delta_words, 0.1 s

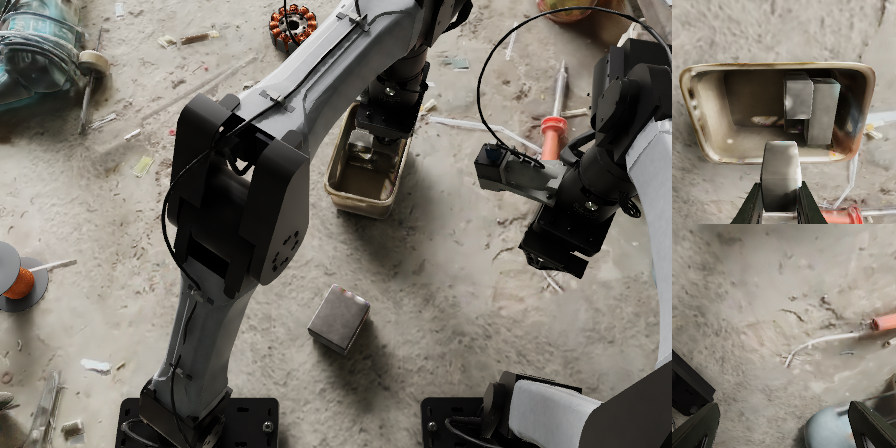R 245 575 216, 0 100 -1, 50 1 87, 89. L 61 593 362, 1 100 1, 29 -1 96, 24. Camera 724, -1 93 36, 100 1 0

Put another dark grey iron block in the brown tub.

R tipaway 0 open 1 L down 3 near 1 tipnear 1 close 24
